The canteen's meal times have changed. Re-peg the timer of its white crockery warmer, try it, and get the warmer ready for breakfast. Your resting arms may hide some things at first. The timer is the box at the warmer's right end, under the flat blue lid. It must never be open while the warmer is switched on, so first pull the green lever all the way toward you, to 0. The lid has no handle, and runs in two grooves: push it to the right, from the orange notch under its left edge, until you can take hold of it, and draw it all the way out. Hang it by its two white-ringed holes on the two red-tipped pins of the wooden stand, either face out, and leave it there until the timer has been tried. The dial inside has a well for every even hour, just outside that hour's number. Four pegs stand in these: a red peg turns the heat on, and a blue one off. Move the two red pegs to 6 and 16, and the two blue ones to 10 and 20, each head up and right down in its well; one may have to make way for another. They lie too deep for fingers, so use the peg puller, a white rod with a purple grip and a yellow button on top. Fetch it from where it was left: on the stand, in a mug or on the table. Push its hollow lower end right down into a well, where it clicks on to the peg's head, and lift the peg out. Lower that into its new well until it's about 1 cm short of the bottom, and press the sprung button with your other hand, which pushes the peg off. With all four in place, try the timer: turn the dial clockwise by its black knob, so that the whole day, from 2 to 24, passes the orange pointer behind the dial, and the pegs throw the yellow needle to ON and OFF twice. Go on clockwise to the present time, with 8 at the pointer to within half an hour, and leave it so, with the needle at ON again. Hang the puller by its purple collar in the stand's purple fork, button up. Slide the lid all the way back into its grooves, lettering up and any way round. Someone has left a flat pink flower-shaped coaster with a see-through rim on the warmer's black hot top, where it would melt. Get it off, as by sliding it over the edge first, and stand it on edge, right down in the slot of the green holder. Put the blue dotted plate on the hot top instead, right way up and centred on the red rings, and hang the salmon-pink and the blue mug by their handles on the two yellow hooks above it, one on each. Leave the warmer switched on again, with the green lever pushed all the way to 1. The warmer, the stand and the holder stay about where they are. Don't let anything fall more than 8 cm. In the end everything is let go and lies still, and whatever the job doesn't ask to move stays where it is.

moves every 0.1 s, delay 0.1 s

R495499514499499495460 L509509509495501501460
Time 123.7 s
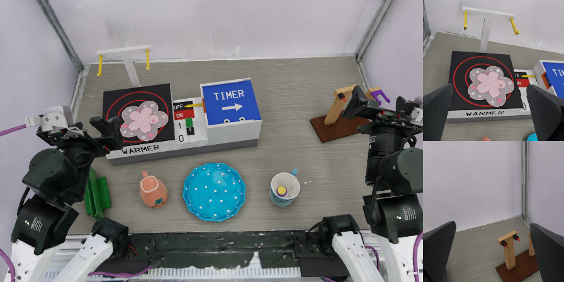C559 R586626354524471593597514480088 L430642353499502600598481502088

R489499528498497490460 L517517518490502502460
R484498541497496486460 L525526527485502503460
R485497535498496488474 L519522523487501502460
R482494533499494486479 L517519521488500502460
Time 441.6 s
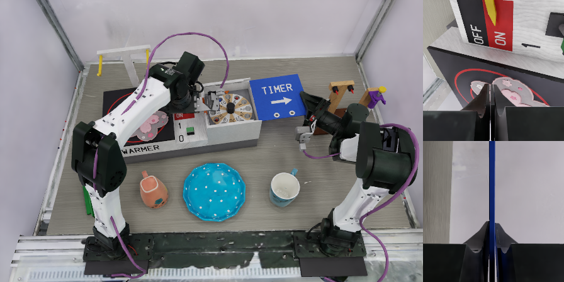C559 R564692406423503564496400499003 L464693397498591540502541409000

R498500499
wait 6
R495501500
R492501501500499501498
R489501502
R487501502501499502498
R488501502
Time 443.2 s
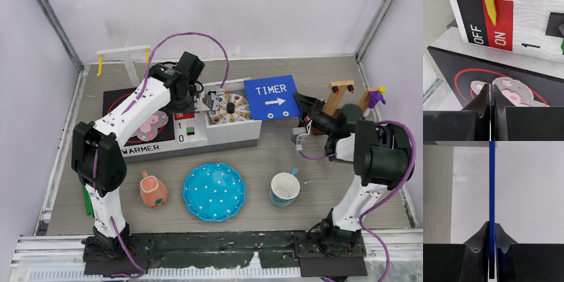C559 R558692405420501560498400499003 L464693397498591540502541409000

R499499504501505501498
R503499505501505501498
R505499505501506500498
R505499505501505500498
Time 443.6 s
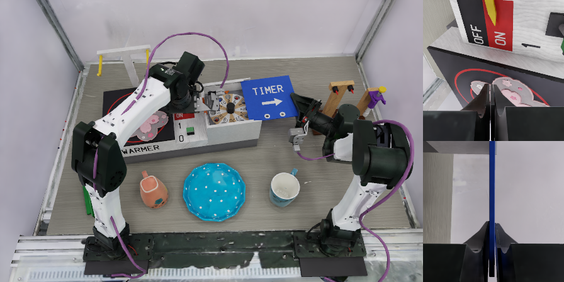C559 R557693405419501559498400499003 L464693397498591540502541409000

R505499505501506500498
R505499505501505500498
R505499505501505500498
R506499506501505500498
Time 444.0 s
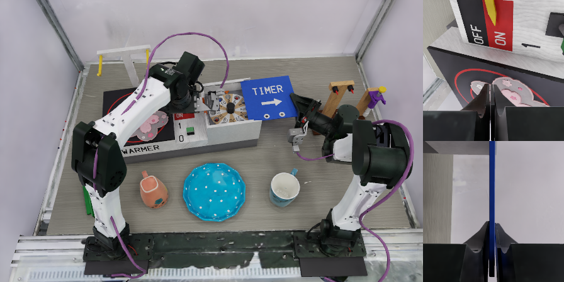C559 R556693405420501559498400499003 L464693397498591540502541409000

R506499506500505500498
R507499506500505500498
R506499505500504500498
R506499505500504500498
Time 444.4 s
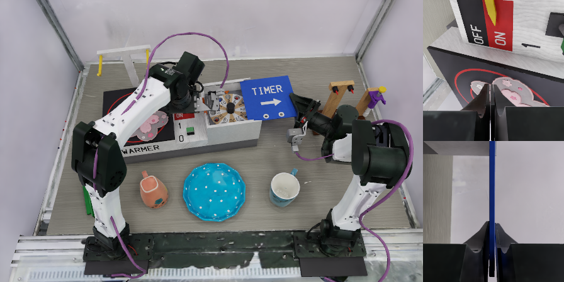C559 R556693405420501560498400499003 L464693397498591540502541409000

R506499504500503500498
R500499505501505500498
R494499506501507501498
R487499505501507501498
R483498504501506501498
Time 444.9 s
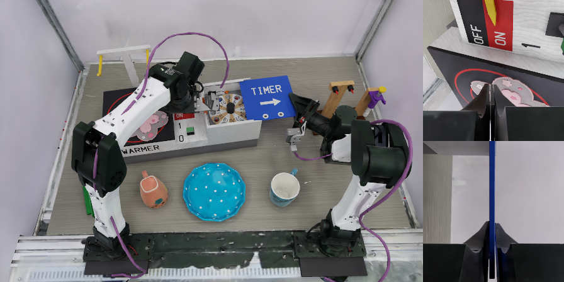C559 R554693405421500561499400499003 L464693397498591540502541409000

R484498502501505500498
R492498502501504500498
R494497502501503500498
R494497501
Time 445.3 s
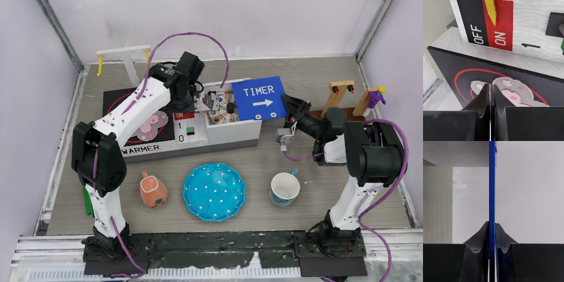C559 R550693405422500563499400500003 L464693397498591540502541409000

R491497501
R489497500
R490497500
R491497499
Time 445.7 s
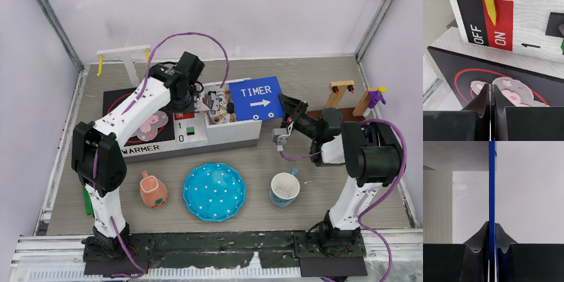C559 R547693406423500564500400500003 L464693397498591540502541409000

R492497499
R493497500
R494497500
R494497499
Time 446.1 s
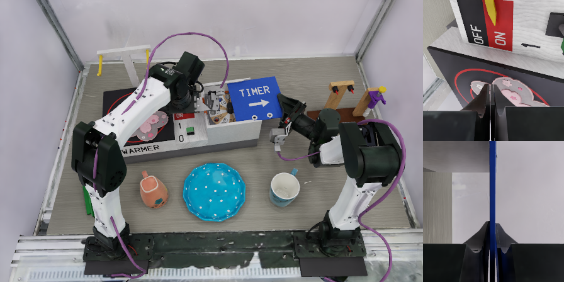C559 R546693405424500565500400499003 L464693397498591540502541409000

R495497499
R495497500
R495497499
R494497499
R494497499
R495497499
R495497499
R494497499
R494497499
R494497499
R498497500501500500514
R501498501500501500514
R512498493500501500512
R523498483
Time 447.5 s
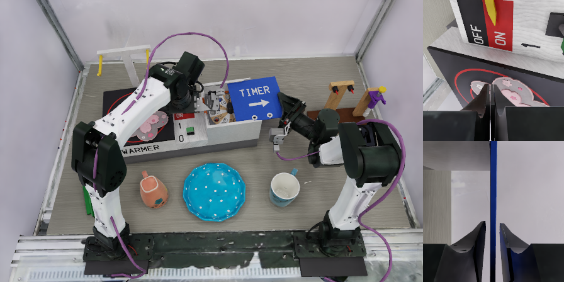C559 R547693406426500567499400499015 L464693397498591540502541409000

R527498478
R526492478500497500500
R514492485497496499500
R502491490496495498500
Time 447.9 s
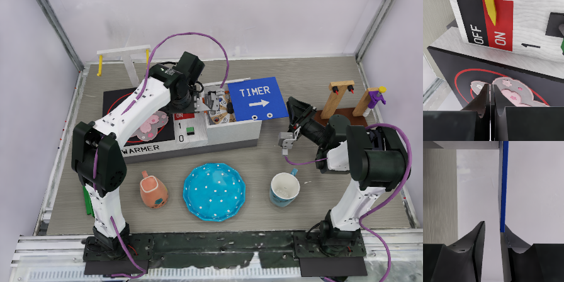C559 R557695402429502571499400502016 L464693397498591540502541409000

R496493494494496497500
R496497497492497496500
R497499501490498496500
R498497504490500496500
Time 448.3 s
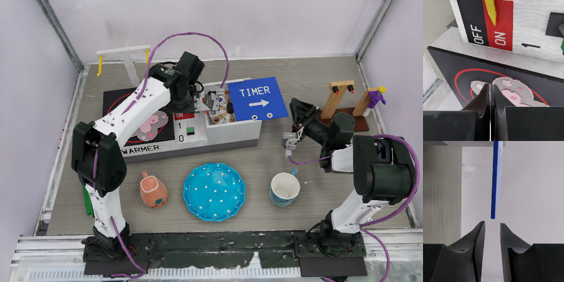C559 R557695400430510570495401509016 L464693397498591540502541409000

R498494507490501496500
R497494506490501496500
R497494506490501496500
R498494506489501495500
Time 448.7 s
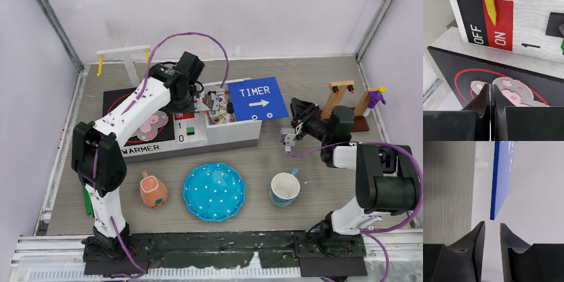C559 R558696402433520571491402519016 L464693397498591540502541409000

R498494506489501495500
R498492506488501495500
R498492505488502495500
R497492504487502495500
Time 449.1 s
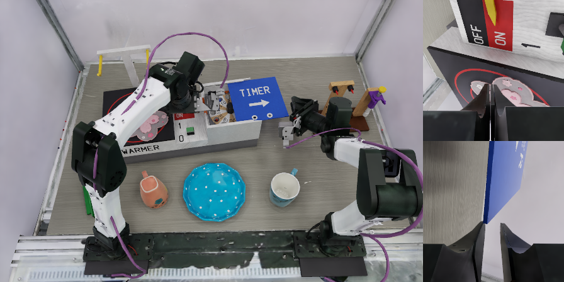C559 R559697405438533571486406531016 L464693397498591540502541409000

R497492504486503495500
R498492504486503494500
R499491505485503494500
R500493504484504494500
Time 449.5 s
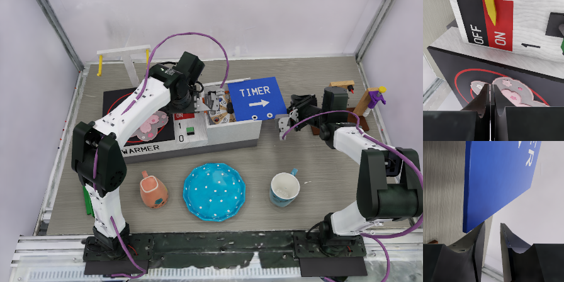C559 R559697407444546569481412544016 L464693397498591540502541409000

R499496504482504494500
R499502504480505494500
R499505503478505494500
R500504502478506494500
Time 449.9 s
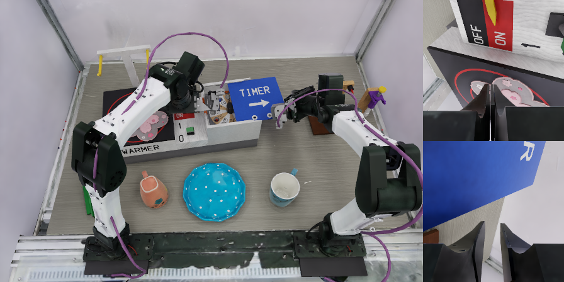C559 R559696410453561564476422557016 L464693397498591540502541409000

R501502501478506494500
R501501500478507494500
R500501497483506497500
R499501493487504500500
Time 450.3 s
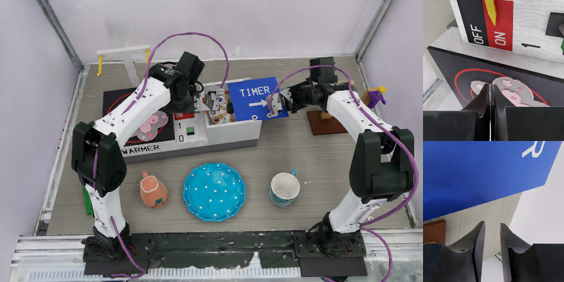C559 R560697414463575555473435571016 L464693397498591540502541409000

R498500490492502502500
R496496493495501504500
R494492498498500504500
R494490500499500505500
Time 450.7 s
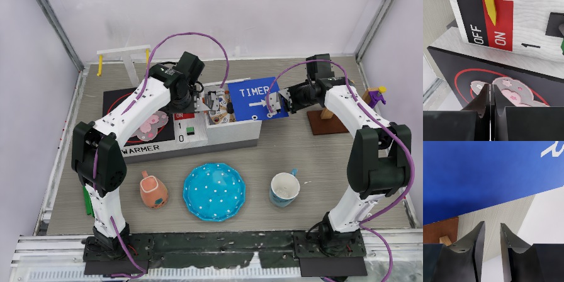C559 R561699411466579550473441576016 L464693397498591540502541409000

R493490501500500505500
R494493501500499504500
R494497499499499503500
R495499499
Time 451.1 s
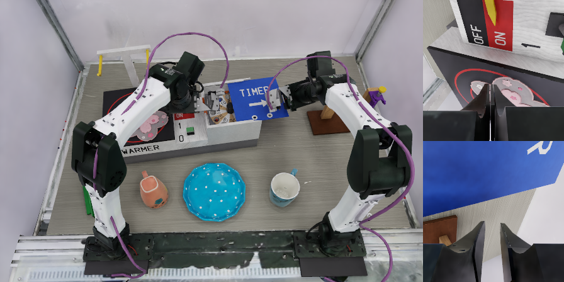C559 R561697411464579550476440576016 L464693397498591540502541409000

R497499500
hold
hold
hold
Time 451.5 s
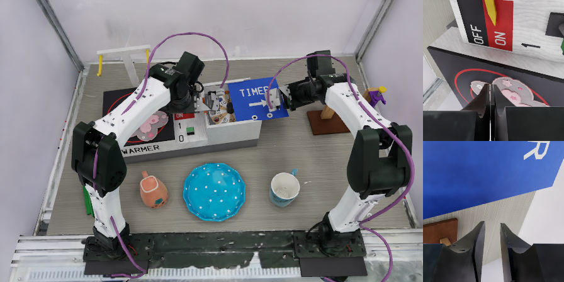C559 R560697411462578550476440576016 L464693397498591540502541409000

hold
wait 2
R492499500501499500484
R483499500501499500484
R475499499501499500491
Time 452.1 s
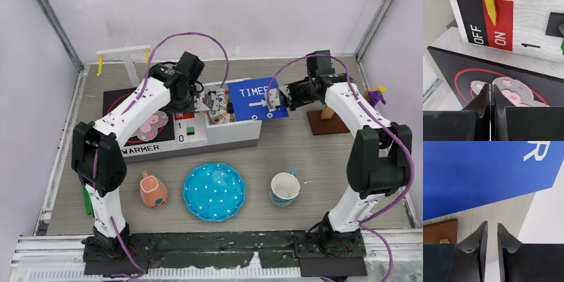C559 R558697411462578549475440576000 L464693397498591540502541409000

R474499499
R478499501
R480499502502503499500
R476500500
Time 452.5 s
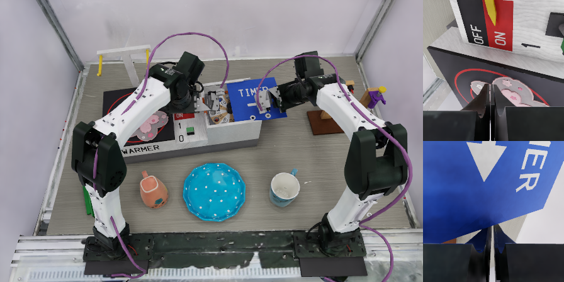C559 R550696410461578548474440576000 L464693397498591540502541409000

R473501499
R475501500
R478501501501503500500
R480500502502504500500
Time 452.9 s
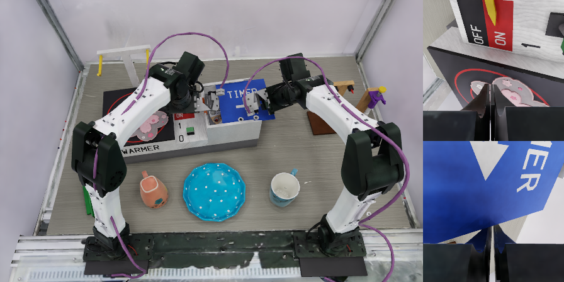C559 R541697408460579547472441576000 L464693397498591540502541409000

R482498503502504500500
R487497504503504499500
R490497505503504499500
R492497505503504499500
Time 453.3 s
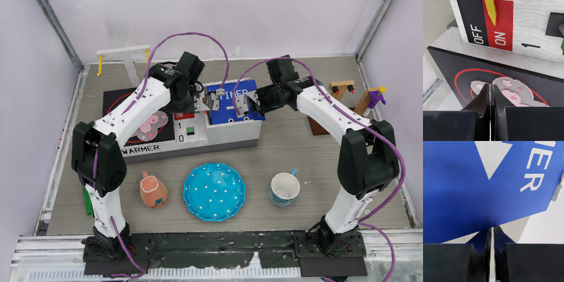C559 R535697407460579546473441576000 L464693397498591540502541409000

R493497505503504499500
R492497505503503500500
R495497505503503500500
R496497506503503500500
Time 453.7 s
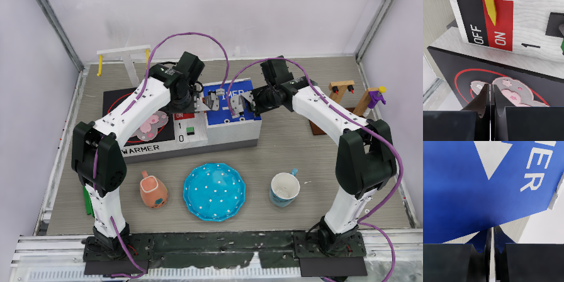C559 R532697407461579547473441577000 L464693397498591540502541409000

R494497505503503500500
R491497505503502500500
R492498504503502500500
R492498504
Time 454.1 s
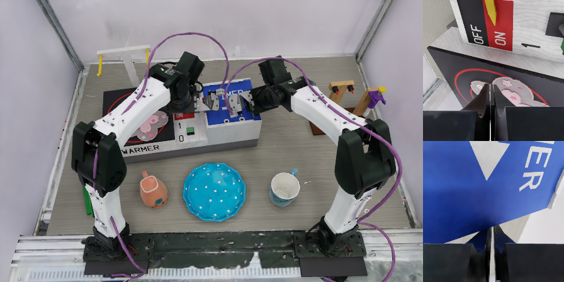C559 R532697407463579548474441577000 L464693397498591540502541409000

R492498503
R492498503
R492498503
R492498503
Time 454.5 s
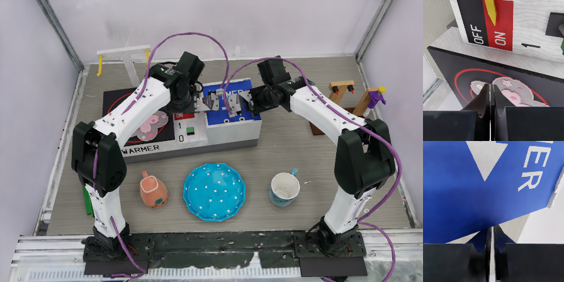C559 R532697407464579549475441577000 L464693397498591540502541409000

R492498503
R492499503
R492499502
R493500501
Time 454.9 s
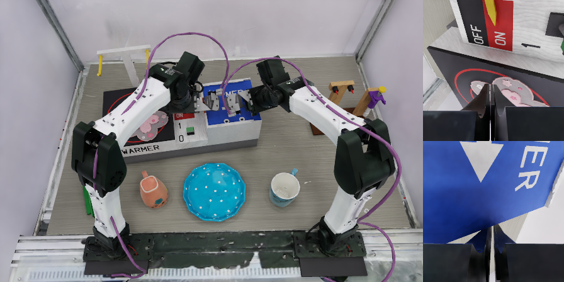C559 R532696408465579551476440576000 L464693397498591540502541409000

R494501500
R494501499
R494501499
R495501498
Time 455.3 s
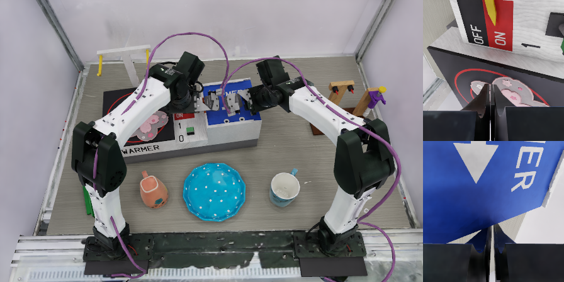C559 R532696408464578551476439576000 L464693397498591540502541409000

R495502498
R495502498
R496502498
R496502498
R496502497
R496502497
R496502497
R508497499
R519492501
R530487502
R541482503
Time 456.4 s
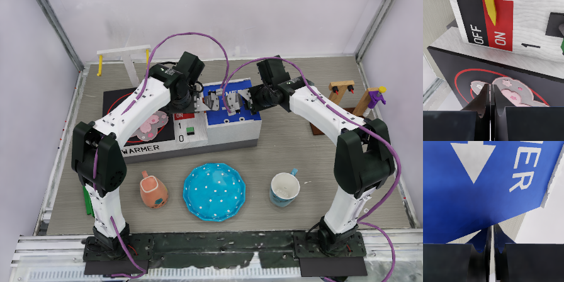C559 R531696409460577550476439575000 L464693397498591540502541409000

R549480496501507502500
R555478489502517504500
R558478481502524506500
R558479476502528509500
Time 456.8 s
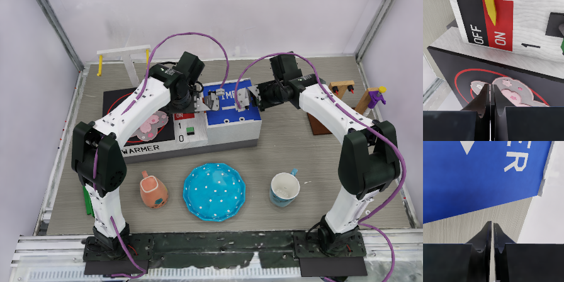C559 R537693407455574550483438576000 L464693397498591540502541409000

R558481478502531511500
R560485480502533511500
R559488480501534511500
R559488480501535511500
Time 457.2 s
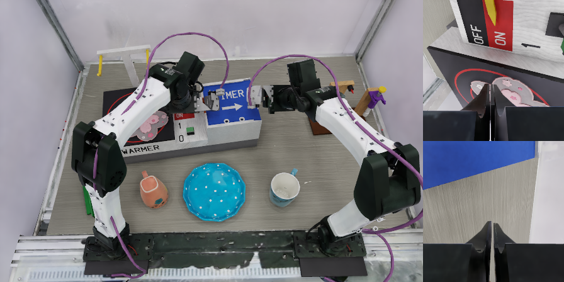C559 R545688400456567560508436577000 L464693397498591540502541409000

R560487480501536511500
R562488480501537511500
R563489479501537511500
R563491479501537511500
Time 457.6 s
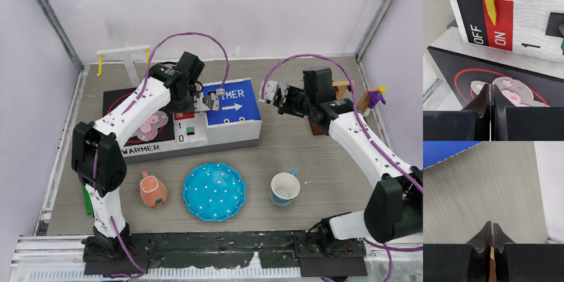C559 R553683395460560570534439572000 L464693397498591540502541409000

R563493478500538510500
R563493478500538511500
R563494477500538511500
R563496475499538511500
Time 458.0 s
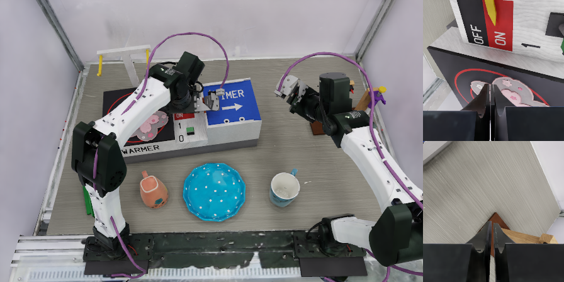C559 R562679389469554578559446560000 L464693397498591540502541409000

R562496474499538511500
R561498472498538511500
R561501470497538511500
R561505468496538512500
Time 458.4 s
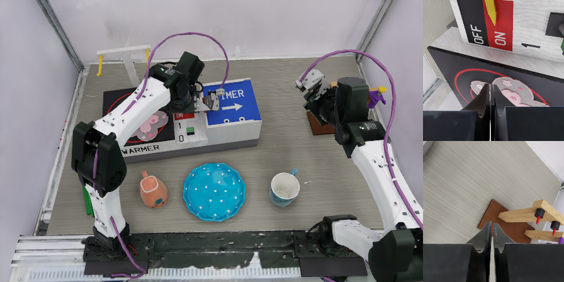C559 R571674385480547586579455543000 L464693397498591540502541409000

R560506467495538512500
R560507466495538512500
R558507465494538513500
R558506464494537513500
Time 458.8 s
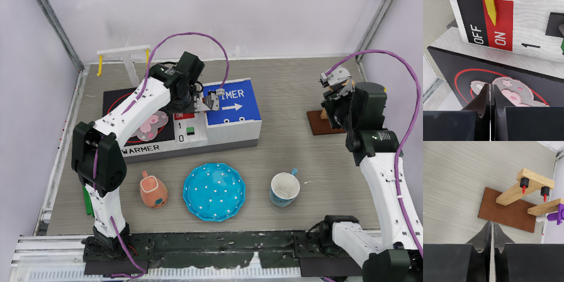C559 R580671379494545589592469522000 L464693397498591540502541409000

R557505463495537513500
R556501462496537513500
R544500469496530508500
R541497470497528507500
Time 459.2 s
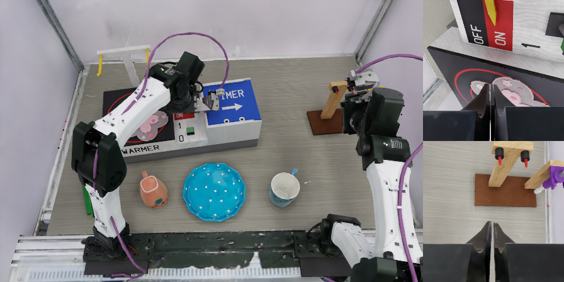C559 R590672373507548588599485500000 L464693397498591540502541409000

R539495472497527506500
R541494471498527506500
R537494473498524503500
R532494474498521502500
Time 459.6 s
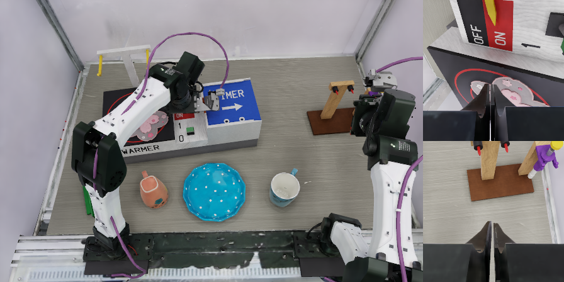C559 R596671370515549586599494486000 L464693397498591540502541409000

R529495475498519501500
R530495475498520501500
R530495476498520501500
R528495476498519501500
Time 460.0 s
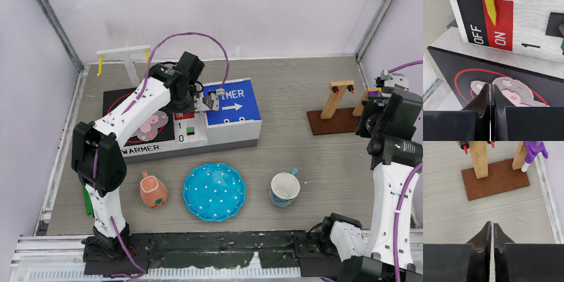C559 R598670368518550584598499480000 L464693397498591540502541409000

R528494476498519501500
R528495476498518500500
R525497478498516499500
R522498479497514498500
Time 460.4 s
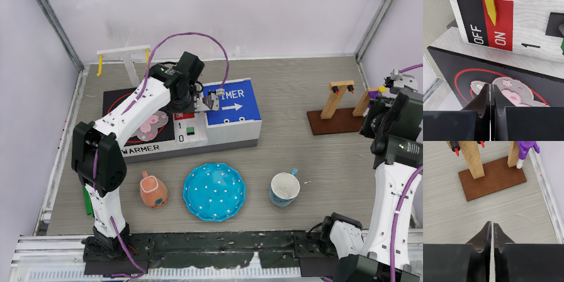C559 R600669366522551583596503473000 L464693397498591540502541409000

R520499480497513497500
R520498481497512496500
R520498481497512496500
R520498481498512496500
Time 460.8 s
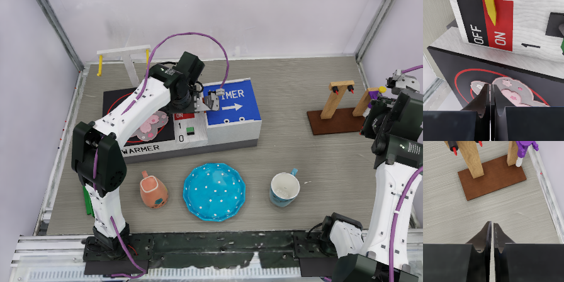C559 R601669366522551583596503472000 L464693397498591540502541409000

R519497483498511496500
R515498487498509496500
R511500493498506497500
R507502497498504498500
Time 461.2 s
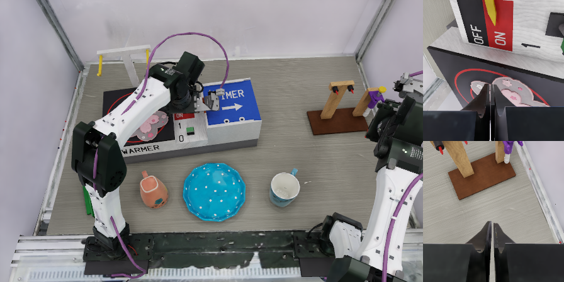C559 R604668362530551581594501465000 L464693397498591540502541409000

R504503499498502498500
R502501500
hold
hold
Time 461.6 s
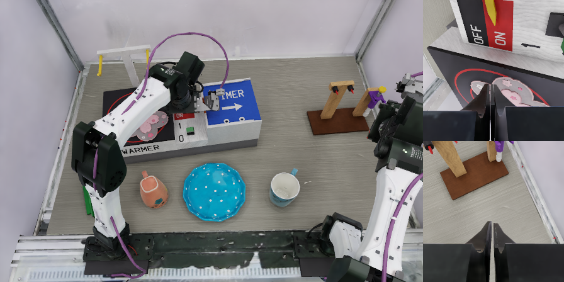C559 R606668361533552579592499462000 L464693397498591540502541409000

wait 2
L500508499
L500515499501501499500
L499521499
L500521500503501498500
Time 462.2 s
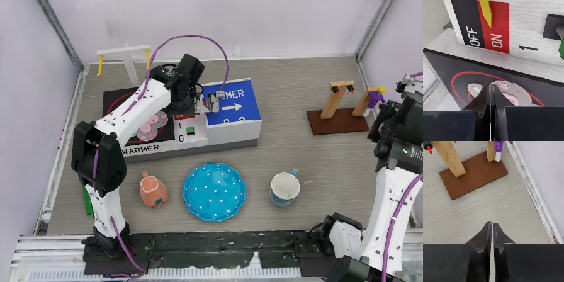C559 R606668361533552579592499462000 L464698396496592538501538408000

L500511503505501497500
L499506505506501497500
L491506502503501498500
L484506500
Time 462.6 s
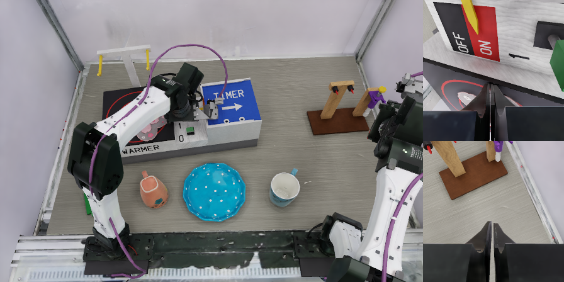C559 R606668361533552579592499462000 L463700395498591542501542409000

L476507498
L472507495
L471507493
L472507491
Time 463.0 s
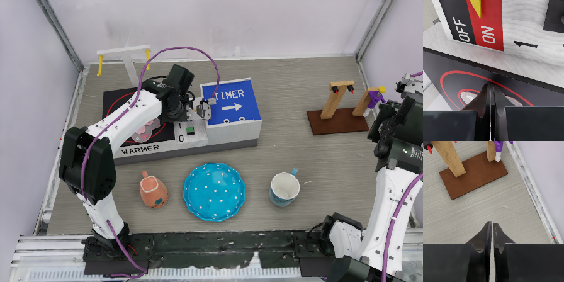C559 R606668361533552579593499462000 L456700396498590544502544410000

L473507490
L473507490
L473507490
L474507490
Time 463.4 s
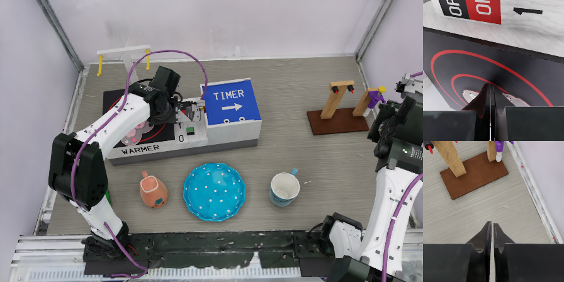C559 R606668361533552579593499462000 L448700394498590544502544410000

L482507492
L484507492
L486507492498502499500
L485507491
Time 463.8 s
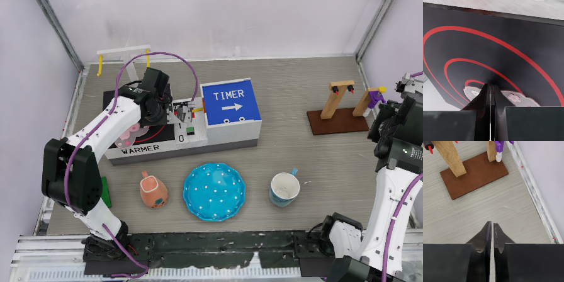C559 R606668361533552579593499462000 L443700393498590544502544410000

L487507492
L489507493497501500500
L491507494497501500500
L490507493497501499500
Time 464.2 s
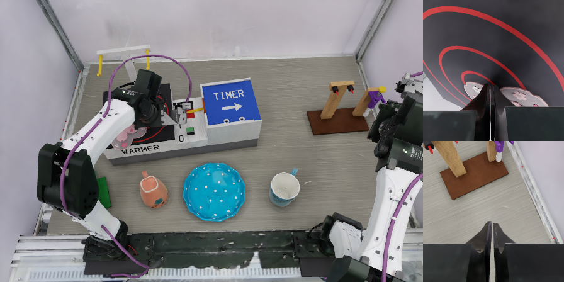C559 R606668361533552579593499462000 L440700392498590544502544410000

L489507492497501499500
L488507492497501499500
L491507493497501500500
L494507493497501500500
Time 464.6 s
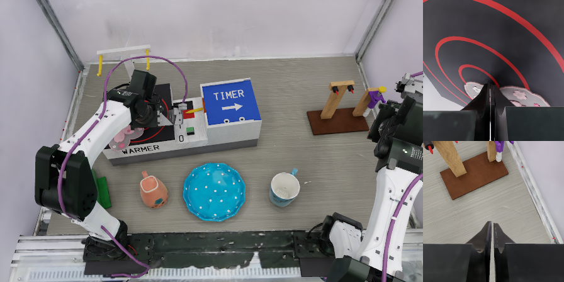C559 R606668361533552579593499462000 L437700392499590544502544410000

L497507494497501500500
L498507494497501499500
L498507494497501499500
L498507494497501499500
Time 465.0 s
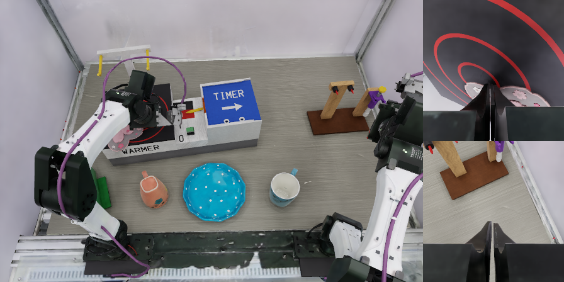C559 R606668361533552579593499462000 L437700392499590544502544410000

L498507494497501500500
L498507494497500500500
L498507495497500500500
L498507495497500500500
